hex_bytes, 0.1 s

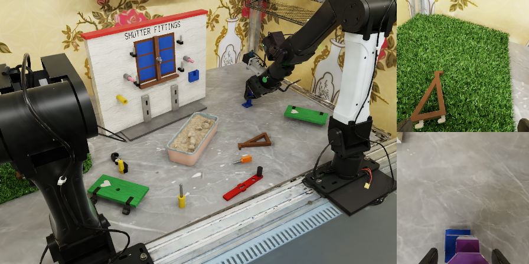R 182 498 959, -38 79 49, 79 0 61, 49. L -372 432 591, -58 33 74, 73 -20 66, 92. Camera 545, 0 56 83, 100 0 0

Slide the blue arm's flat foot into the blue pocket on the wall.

80080080080080080078E800800800800800800000
